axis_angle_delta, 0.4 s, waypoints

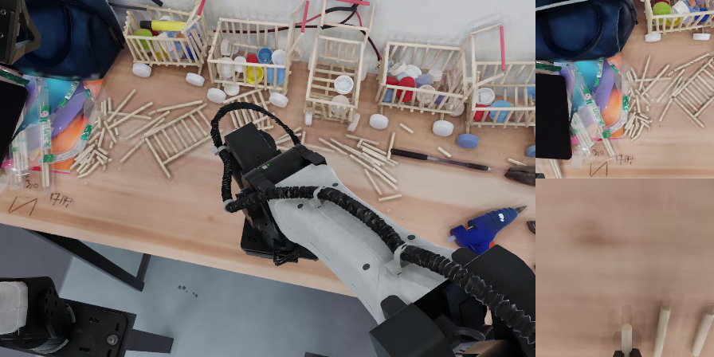R 175 -64 22, -2 -2 -100, 5 -100 2, 3. L 274 279 293, 44 1 -90, 0 -100 -1, 94. Camera 20 -75 683, 36 7 -93, 20 -98 0

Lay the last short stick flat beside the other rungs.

right position: 0.5 0.1 -0.6; rotation: 0.30 -0.20 -0.93 3.3; gripper: 0.0
left position: 0.0 0.0 0.0
